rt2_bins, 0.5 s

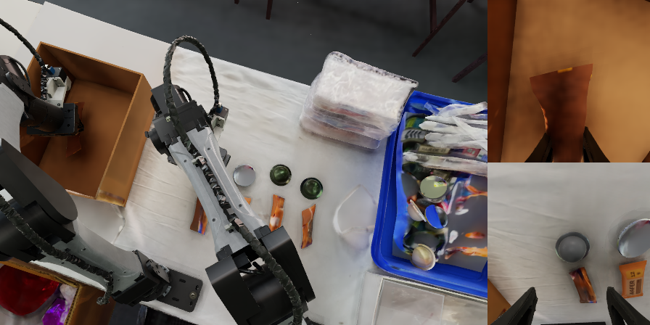R 267 138 86, -1 0 -100, -8 -100 0, 70. L 259 463 53, 13 2 -99, 35 -94 3, 28. Camera 150 3 775, 21 7 -97, 33 -95 0

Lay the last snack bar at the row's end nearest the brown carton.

0 128 128 128 128 128 128 63 128 128 129 129 127 128 192
